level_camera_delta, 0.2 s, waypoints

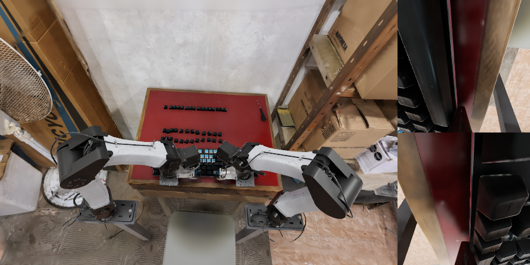R 205 822 304, 24 96 12, 3 -13 99, 0. L -100 825 307, -11 98 14, -2 13 -99, 0. Camera 843, 2 85 53, 100 -2 0

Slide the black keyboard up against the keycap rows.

R510498522507499498500 L486498520504499503500
